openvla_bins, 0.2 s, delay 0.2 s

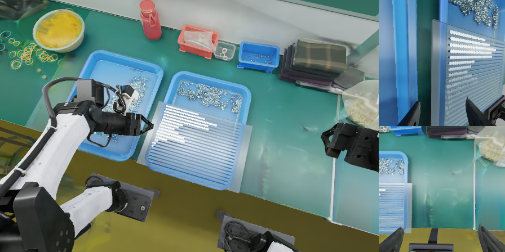R 327 33 411, 12 -14 98, 96 26 -8, 92. L -148 0 654, 60 8 80, 80 2 -60, 56. Camera 700, 0 -30 -95

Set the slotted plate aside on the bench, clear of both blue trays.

128 128 128 128 128 128 255 128 128 128 128 128 128 152
